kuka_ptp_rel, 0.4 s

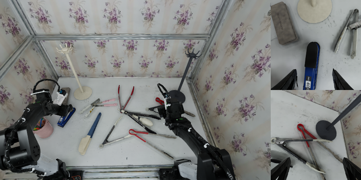R joints 10 70 37 -4 18 -12, 356 -292 153, 81 -17 -56, 5 -93 35, 93. L joints 17 88 58 -30 14 29, 368 369 112, 54 -9 -84, -26 -96 -6, 64. Camera -136 -58 891, 65 -2 -76, -2 -100 2

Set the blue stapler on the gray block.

R: PTP_REL {A1 0.64, A2 1.11, A3 4.24, A4 -5.90, A5 -0.69, A6 -2.27}
L: PTP_REL {A1 2.24, A2 3.48, A3 5.60, A4 -6.67, A5 1.66, A6 4.73}
L: GRIP(63.9)
